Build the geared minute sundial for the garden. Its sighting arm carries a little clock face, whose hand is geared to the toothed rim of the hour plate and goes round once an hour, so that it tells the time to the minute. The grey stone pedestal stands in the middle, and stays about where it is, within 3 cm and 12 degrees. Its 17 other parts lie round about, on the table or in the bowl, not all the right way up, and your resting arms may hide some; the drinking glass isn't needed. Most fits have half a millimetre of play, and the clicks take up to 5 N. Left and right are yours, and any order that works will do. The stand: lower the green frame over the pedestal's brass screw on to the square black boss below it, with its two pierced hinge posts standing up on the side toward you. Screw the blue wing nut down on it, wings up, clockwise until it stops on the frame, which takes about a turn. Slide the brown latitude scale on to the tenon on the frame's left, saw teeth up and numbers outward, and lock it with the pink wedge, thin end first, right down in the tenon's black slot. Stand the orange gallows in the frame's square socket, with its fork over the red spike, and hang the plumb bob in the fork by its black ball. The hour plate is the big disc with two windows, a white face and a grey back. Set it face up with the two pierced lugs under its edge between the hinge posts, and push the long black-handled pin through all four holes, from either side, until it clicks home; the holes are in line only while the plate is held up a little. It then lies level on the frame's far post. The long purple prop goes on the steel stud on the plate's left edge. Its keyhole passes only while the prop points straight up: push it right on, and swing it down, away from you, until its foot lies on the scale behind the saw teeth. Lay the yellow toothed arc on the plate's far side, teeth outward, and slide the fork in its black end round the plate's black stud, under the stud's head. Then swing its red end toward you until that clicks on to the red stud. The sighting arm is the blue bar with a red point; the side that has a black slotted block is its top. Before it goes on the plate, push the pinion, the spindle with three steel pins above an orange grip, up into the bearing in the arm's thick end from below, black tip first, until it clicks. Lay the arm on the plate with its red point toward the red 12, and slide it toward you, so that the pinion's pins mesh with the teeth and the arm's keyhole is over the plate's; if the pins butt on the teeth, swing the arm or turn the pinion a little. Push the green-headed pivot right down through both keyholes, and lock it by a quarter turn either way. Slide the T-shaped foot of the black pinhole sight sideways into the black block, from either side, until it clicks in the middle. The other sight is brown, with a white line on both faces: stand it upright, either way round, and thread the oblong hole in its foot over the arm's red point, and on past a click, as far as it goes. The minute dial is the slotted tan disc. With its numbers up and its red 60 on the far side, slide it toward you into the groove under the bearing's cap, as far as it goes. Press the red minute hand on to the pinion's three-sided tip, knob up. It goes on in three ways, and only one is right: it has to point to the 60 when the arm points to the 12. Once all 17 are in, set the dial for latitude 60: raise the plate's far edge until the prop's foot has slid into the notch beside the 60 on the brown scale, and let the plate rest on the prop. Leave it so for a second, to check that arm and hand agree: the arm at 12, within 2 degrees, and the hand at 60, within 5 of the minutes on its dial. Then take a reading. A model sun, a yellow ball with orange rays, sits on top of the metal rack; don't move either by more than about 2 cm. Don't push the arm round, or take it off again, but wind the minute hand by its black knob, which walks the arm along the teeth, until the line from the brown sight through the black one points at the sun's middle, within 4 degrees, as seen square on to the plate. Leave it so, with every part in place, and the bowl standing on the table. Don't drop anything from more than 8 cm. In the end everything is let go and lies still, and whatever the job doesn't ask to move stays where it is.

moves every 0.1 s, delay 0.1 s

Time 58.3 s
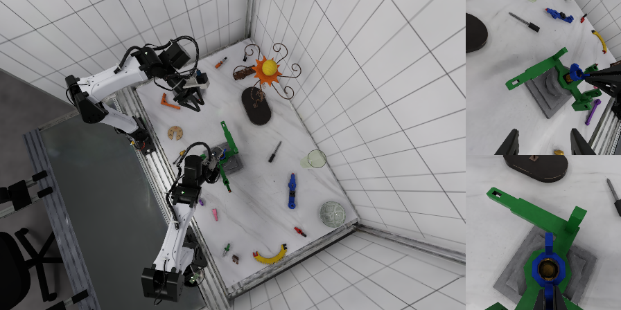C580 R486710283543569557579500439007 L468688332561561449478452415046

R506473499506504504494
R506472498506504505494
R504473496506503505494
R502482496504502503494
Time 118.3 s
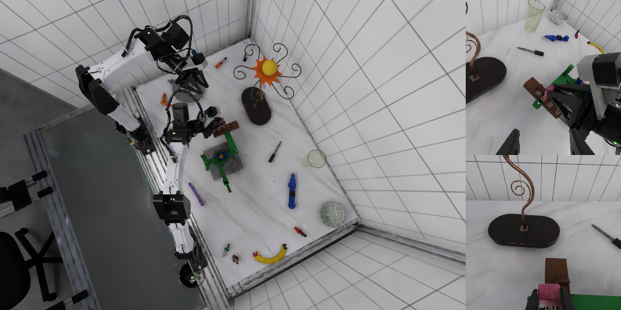C580 R490706324584542535541495409018 L472681347569548446458466416044

R499494505508502499490
R500492505508502499490
R500491505508502499490
R499490506509502499490
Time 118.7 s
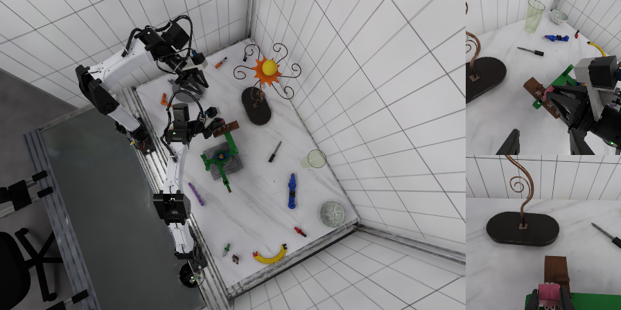C580 R490707324584543535541494409018 L472681347569548446458466416044

R499490506509502499490
R500490506509502499490
R500490506509502499490
R500490506509502499490
R499490506509502499490
R499490505509502499490
R499491505508502499490
R499492504507502499490
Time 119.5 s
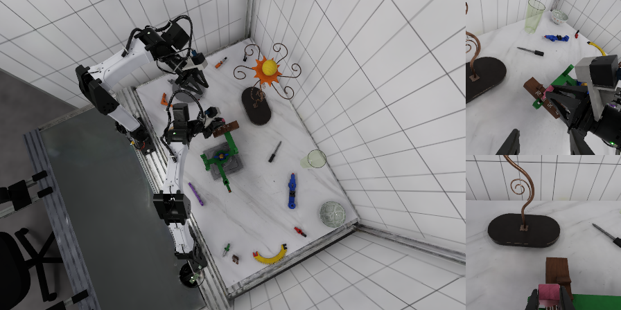C580 R490707324584542535540496409018 L472681347569548446458466416044

R499491504507502499490
R499491504507502499490
R499491504507501499490
R499491505506501499490
R499491504506501499490
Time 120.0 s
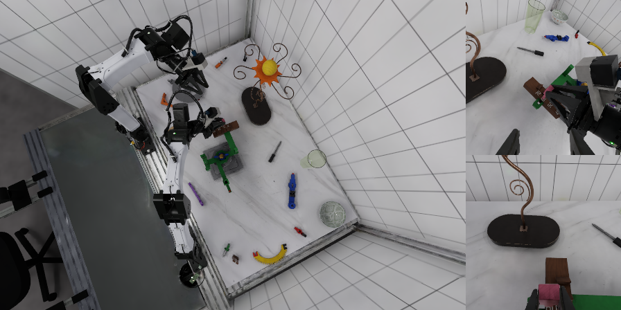C580 R491707324584541535540496408018 L472681347569548446458466416044

R499490504506501499490
R499491504506501499490
R499491504506501499490
R499491504506501499490
R499490504506501499490
R499490504506501499490
R499491504505501499490
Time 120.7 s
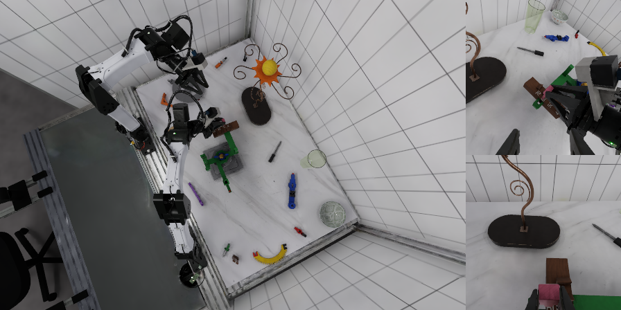C580 R491707324584541535540497408018 L472681347569548446458466416044

R499492503505501499490
R499492503505501499490
R499493503505501500490
R499493503504501500490
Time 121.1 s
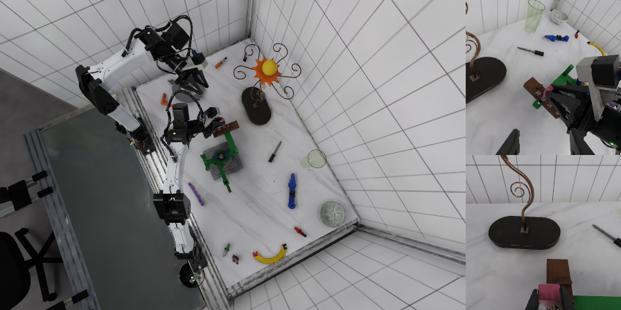C580 R491707324584540535540497408018 L472681347569548446458466416044

R499493503504501500490
R499493503504501500490
R499493503504501500490
R499493503504501500490
R499492503504500500490
R499492503504500499490
R499492503504500499490
R499493503504500499490
R499493502503500500490
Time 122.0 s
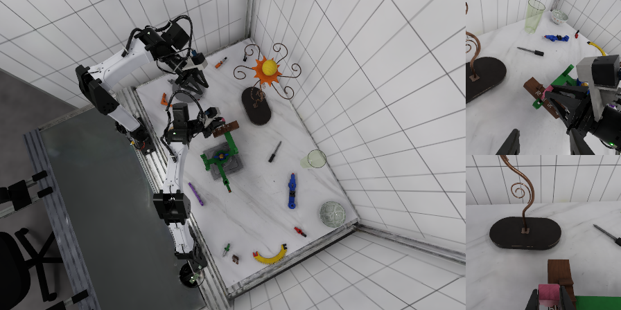C580 R490706325584540536539499408018 L472681347569548446458466416044

R499494501
R499494501
R499494501
R499494501
R499494501
R499494501
R499494501
R500494501
R500494501
R500494501
R500494501
R500494501
R500494501
R500494501
R500497501
R499500501
R499503501502501499490
R499507500
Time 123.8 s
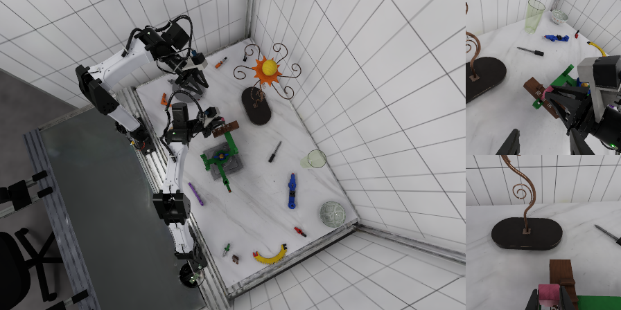C580 R490706325584539536540500408018 L472681347569548446458466416044

R499509499
R500510499
R500508500
R501506500
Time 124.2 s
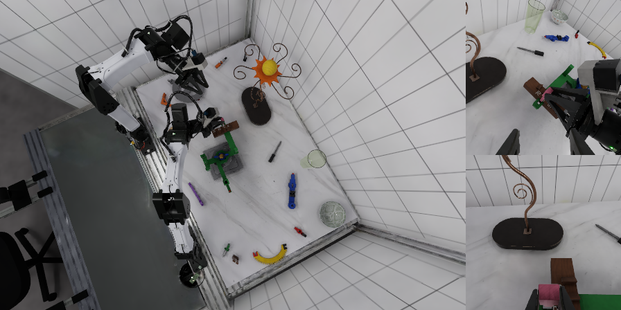C580 R490707325585538537539501408018 L472681347569548446458466416044

R500506500
R500506500
R500507500
R500507500
R501507500
R501507500
R501507500
R501507500
R501507500
R501507500
R501507499
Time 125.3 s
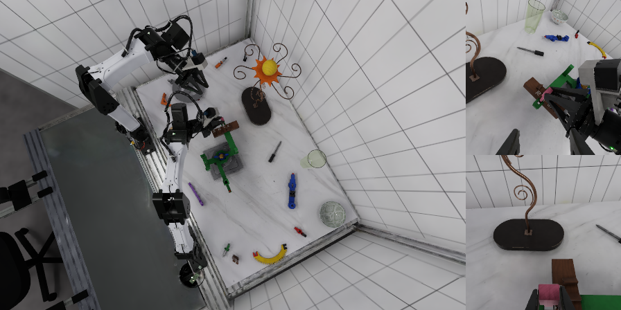C580 R489707326585538537539502408018 L472681347569548446458466416044

R501506499
R501504499
R500503499
R500503499
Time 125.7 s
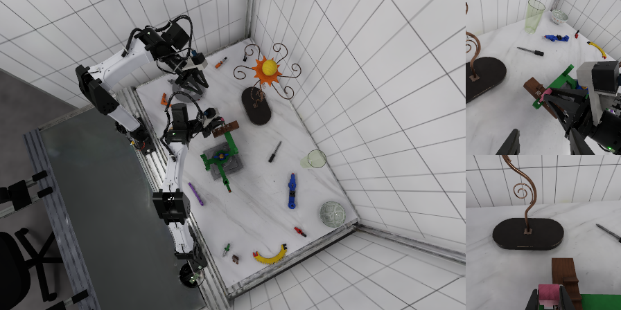C580 R490708325585538536539501408018 L472681347569548446458466416044

R501503499
R500503499
R500503499
R500503499
R500503499
R500503499
R500503499
R500503500
R500502500
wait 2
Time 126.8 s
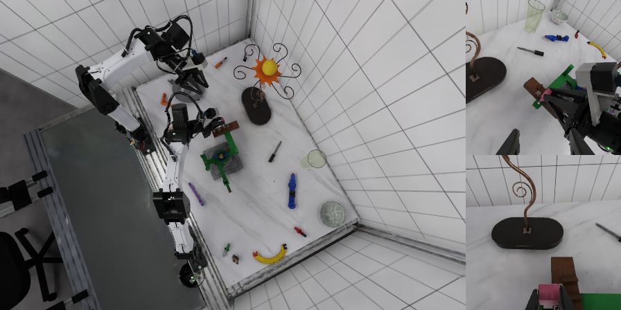C580 R490708325585538536539501408018 L472681347569548446458466416044

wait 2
R500501500
R500502500501500500490
R500503500
R500503500
R500500501
